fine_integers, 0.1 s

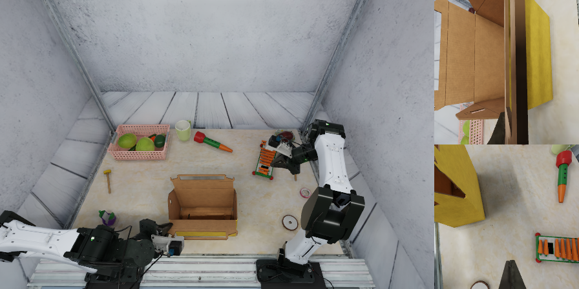R 302 -270 258, 17 64 -75, 97 -26 -1, 0. L 95 97 199, 64 -53 -56, -66 -2 -75, 2. Camera -145 -56 875, 66 0 -75, 0 -100 1
30167,-26982,25808,-20600,-15726,-7741,0,9545,9704,19860,-16141,20485,-13561,228

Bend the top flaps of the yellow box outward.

30142,-26995,25797,-20613,-15719,-7717,0,9901,10292,19465,-15876,20279,-13195,0
